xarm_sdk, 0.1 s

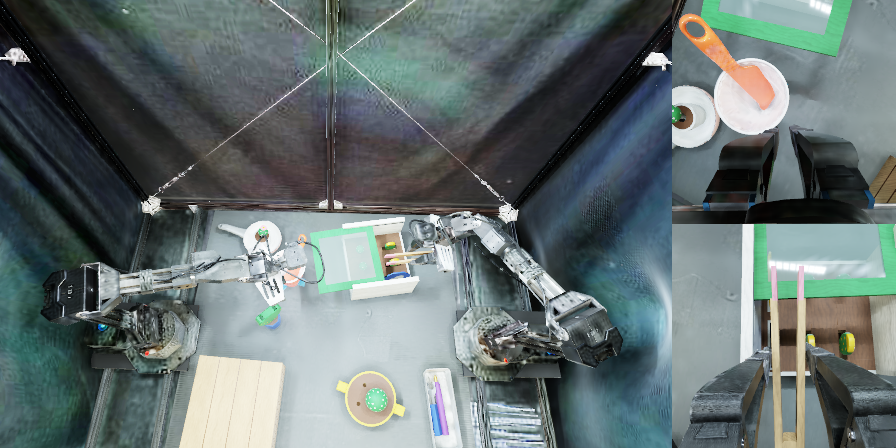R 196 -226 179, -10 64 -76, 99 16 0, 24. L 126 128 180, 22 -27 -94, -90 -42 -9, 8. Camera -210 -10 1220, 43 -1 -90, 2 -100 2
right.set_servo_cartesian([196.1, -226.2, 178.7, 179.7, -40.3, 99.3])
right.set_gripper_position(314)
left.set_servo_cartesian([126.5, 127.8, 179.9, -174.7, -19.7, -66.8])
left.set_gripper_position(107)

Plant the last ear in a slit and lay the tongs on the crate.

right.set_servo_cartesian([180.0, -204.0, 199.7, 178.3, -39.8, 101.3])
right.set_gripper_position(266)
left.set_servo_cartesian([130.6, 111.2, 178.6, -175.6, -20.4, -62.1])
left.set_gripper_position(98)
